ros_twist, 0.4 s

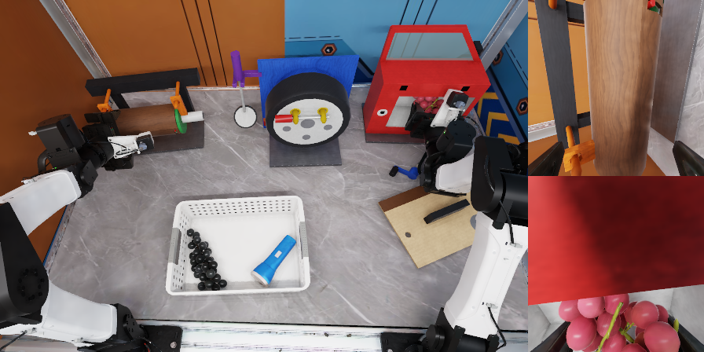R 580 -405 83, 99 -10 -5, -11 -99 -12, 79. L 460 393 143, 87 -6 -48, -49 -7 -87, 98. Camera -5 -11 720, 50 7 -86, 3 -100 -6

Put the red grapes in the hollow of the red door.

right_twist: {linear: {x: 0.000, y: 0.001, z: -0.005}, angular: {x: 0.01, y: 0.02, z: 0.00}}
right_gripper: {position: 0.099}
left_twist: {linear: {x: 0.000, y: 0.000, z: 0.000}, angular: {x: 0.00, y: 0.00, z: 0.00}}
left_gripper: {position: 0.099}
